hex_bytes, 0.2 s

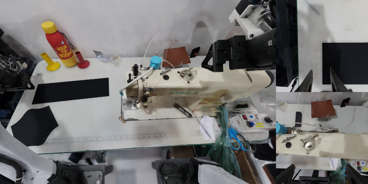R 232 230 223, -4 87 49, 100 -1 8, 92. L -510 504 300, -4 97 23, 99 1 15, 30. Camera 552, 3 87 49, 100 -3 0

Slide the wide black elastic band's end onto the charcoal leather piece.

8008008008008008000007E08098927F57ED7EEAC9
